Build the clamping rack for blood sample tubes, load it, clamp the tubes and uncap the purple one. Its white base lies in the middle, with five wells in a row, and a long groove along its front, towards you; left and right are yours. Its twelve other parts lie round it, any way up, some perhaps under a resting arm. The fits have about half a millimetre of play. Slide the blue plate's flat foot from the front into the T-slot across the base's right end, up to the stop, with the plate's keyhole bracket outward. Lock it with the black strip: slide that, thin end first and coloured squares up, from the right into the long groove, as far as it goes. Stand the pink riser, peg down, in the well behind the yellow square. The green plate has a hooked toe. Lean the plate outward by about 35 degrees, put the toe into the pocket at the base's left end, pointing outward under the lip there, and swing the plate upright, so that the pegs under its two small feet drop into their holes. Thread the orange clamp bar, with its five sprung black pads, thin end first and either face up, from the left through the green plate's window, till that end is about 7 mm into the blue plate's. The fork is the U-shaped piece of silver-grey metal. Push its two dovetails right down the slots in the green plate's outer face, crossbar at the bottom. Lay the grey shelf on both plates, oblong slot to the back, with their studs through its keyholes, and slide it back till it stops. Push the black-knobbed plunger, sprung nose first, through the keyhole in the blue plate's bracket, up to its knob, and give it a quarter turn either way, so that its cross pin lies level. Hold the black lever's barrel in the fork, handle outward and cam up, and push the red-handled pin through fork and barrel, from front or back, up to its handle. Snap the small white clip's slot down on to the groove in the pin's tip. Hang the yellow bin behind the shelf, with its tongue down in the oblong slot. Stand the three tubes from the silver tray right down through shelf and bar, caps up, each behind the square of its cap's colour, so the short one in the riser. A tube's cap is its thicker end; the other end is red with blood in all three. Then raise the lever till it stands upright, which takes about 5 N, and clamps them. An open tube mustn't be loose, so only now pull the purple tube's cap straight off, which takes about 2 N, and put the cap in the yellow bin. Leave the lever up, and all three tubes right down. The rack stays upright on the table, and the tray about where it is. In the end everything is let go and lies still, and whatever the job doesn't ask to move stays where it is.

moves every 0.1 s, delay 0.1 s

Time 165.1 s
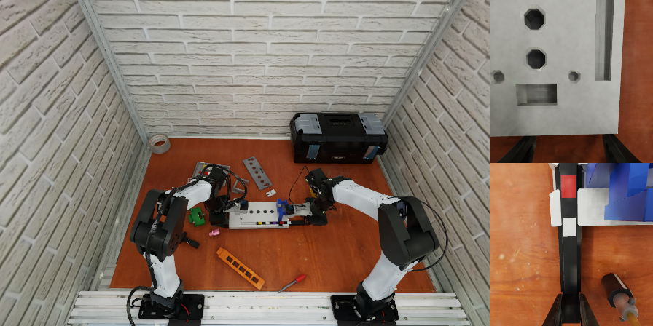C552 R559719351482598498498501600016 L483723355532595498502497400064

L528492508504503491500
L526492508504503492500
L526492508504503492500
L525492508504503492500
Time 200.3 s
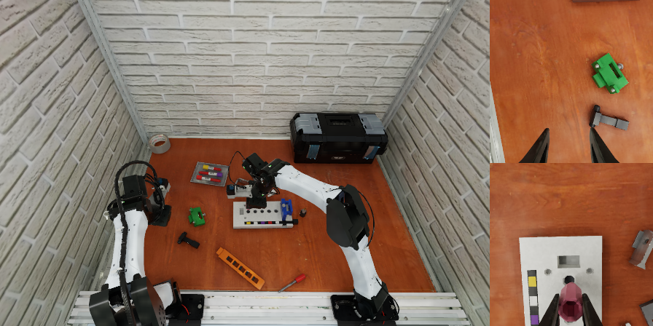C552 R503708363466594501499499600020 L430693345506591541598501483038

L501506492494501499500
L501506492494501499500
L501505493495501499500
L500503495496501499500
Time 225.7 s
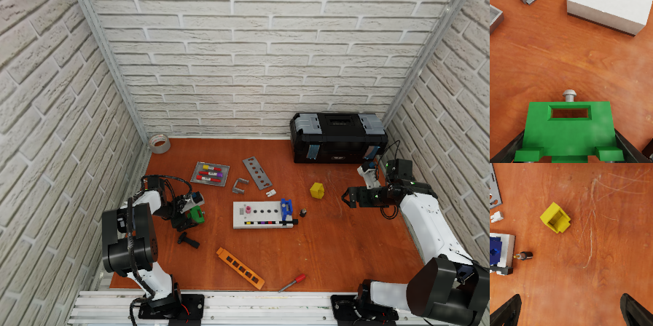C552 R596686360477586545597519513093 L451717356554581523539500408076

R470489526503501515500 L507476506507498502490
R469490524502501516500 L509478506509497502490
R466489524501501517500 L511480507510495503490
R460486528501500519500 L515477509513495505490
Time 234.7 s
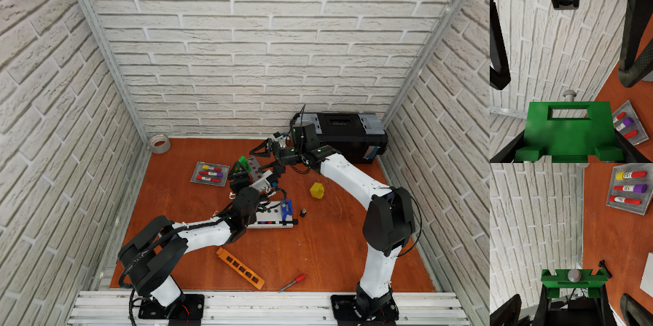C552 R508663381406535506535594499093 L496667377491506599533594498076

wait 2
R497501500
R494502500
R489504500
R485506501
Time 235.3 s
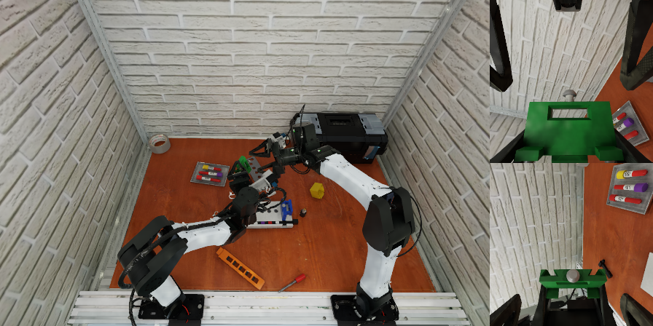C552 R508663380406535506535594499093 L496667377491505599533594498076

R487507503
R489507506
R491506508
R491505509501503499500
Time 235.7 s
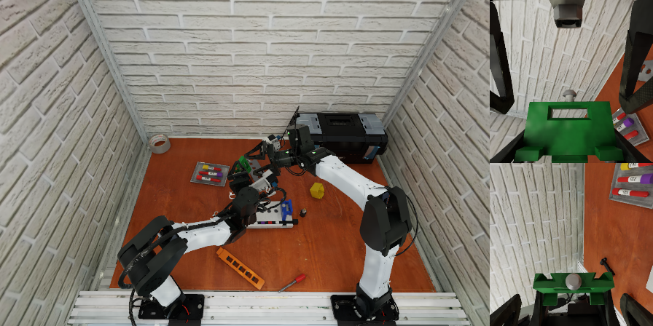C552 R504664379406535503535594498093 L496667377491505599533594498076

R490505508
R489504508
R489501509503502500500
R492498509504502501500
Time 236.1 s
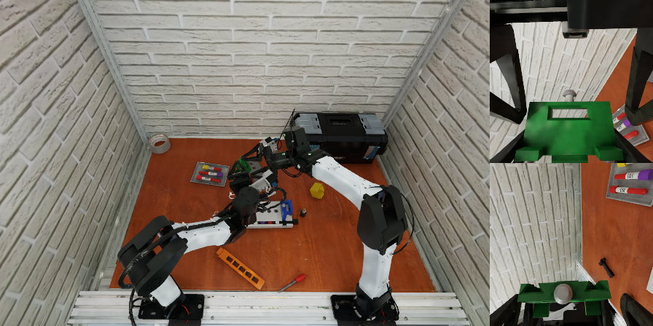C552 R501668378407536503536593496093 L496667377491505599533594498076

R494495510504502501500
R496493510505503501500
R497493509504503501500
R497493509504502501500
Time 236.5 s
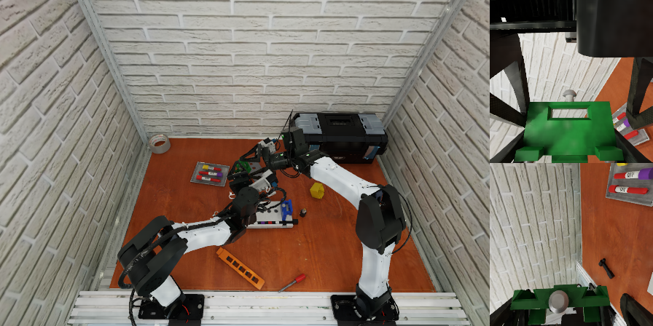C552 R500668378407536503536593495093 L496667377490505599533594498076

R497494508504502501500
R497494508504502501500
R497494508504502501500
R497494508504502501500
R497495508504502501500
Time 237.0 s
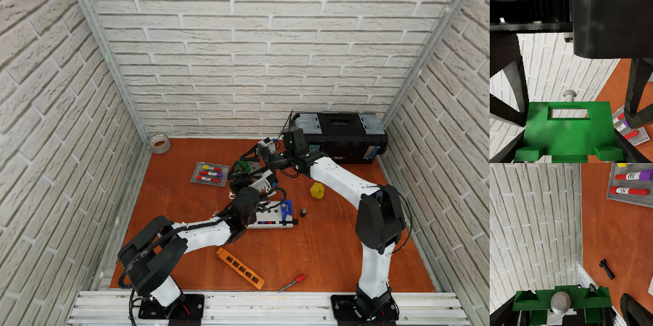C552 R500668379407536503536593496093 L496667377490505599533594498076

R497495508504502501500
R498495508504502500500
R498495507504502500500
R498495507504502500500
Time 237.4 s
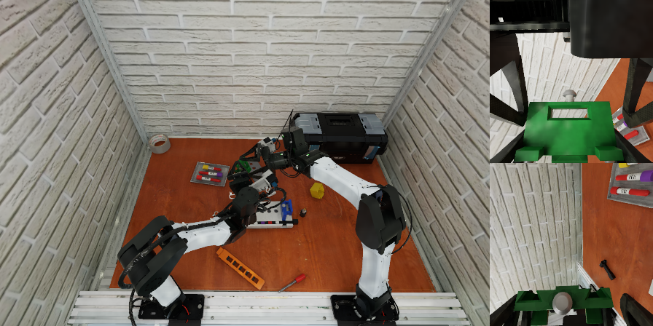C552 R500668379407535503535593496093 L496667377490505599533594498076

R498495507504502500500
R498495507504502500500
R498496507503502500500
R498495506503501501500
R498496505503501501500
R498497504
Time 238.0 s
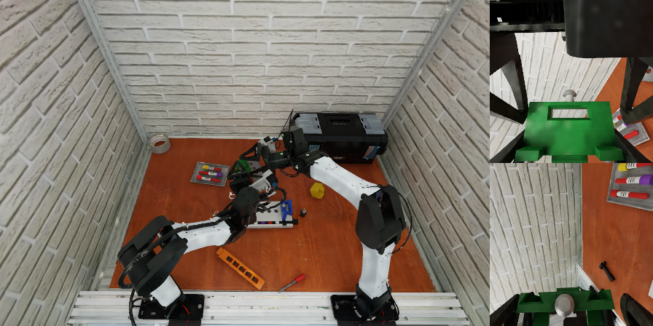C552 R500667380407536505536593497093 L496667377490505599533594498076

R498497504
R498498504
R499498504
R499498503
R499497503
R499498504
R499498504
R499498503
R499498503
R499498503
R499498503
R498496505
R498495505
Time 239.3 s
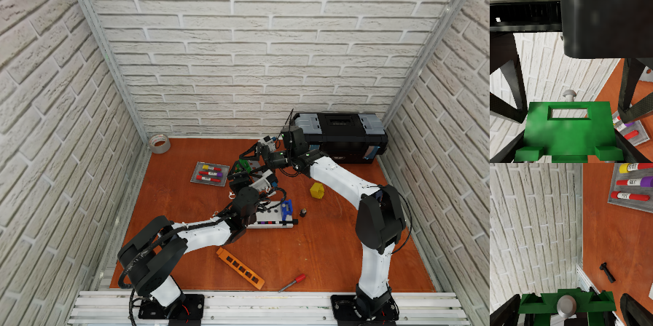C552 R500667380407535505535594497093 L496667377490505599533594498076

R498495505
R499496503
R499498502
hold
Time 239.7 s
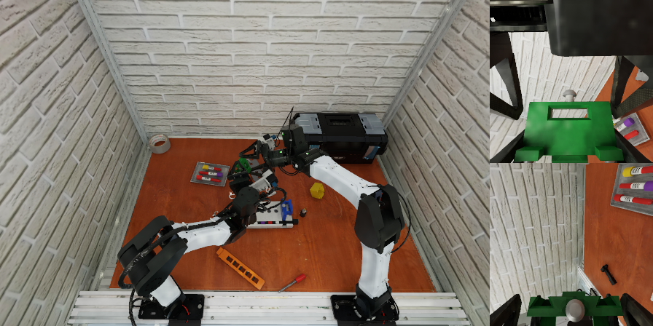C552 R499666381406535506535594499093 L496667377490505599533594498076

hold
hold
R500501501499500499460
R500501500499500499460
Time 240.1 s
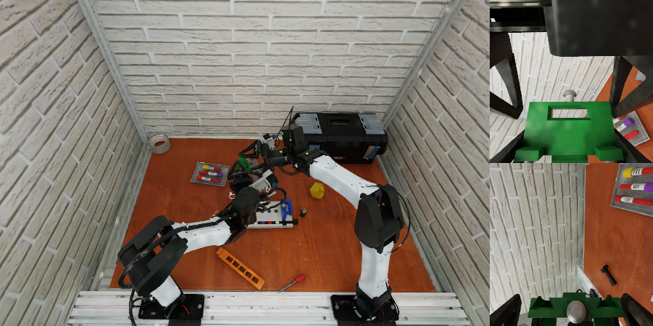C552 R499666381407535506535594499084 L496667377490505599533594498076

R500499499500499500460 L500502500
R500499499500499500460 L500503500
R500499499500499500460 L500503500
L501503499
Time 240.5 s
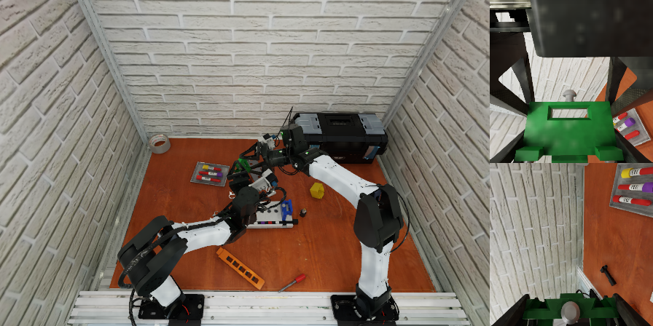C552 R499666382407535506535594498076 L496666377490505599534594499076

L500503500
L500503500
L501503500
L501503500
L501503500
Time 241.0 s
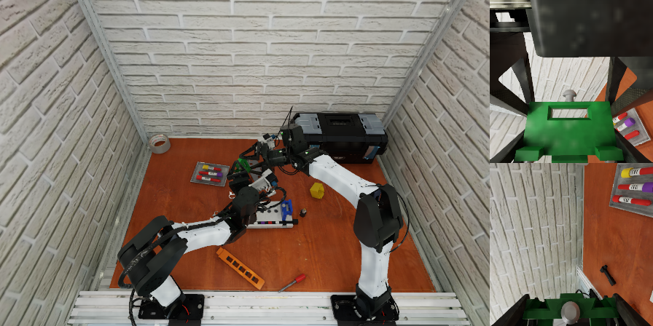C552 R499666382407536506535593498076 L496666377489505599534594499076

L501503500
L501503500
L501503500
L501503500
L501503500
L501503500
L500503500
L501503499
L500503500
L500503500
L500503500
L500502500
L501503500
L500502500
L500502500
L501502499
L500502500
L500502500
L501503499
L500503500499500500518
L500503500499500500518
L500502499499500500517
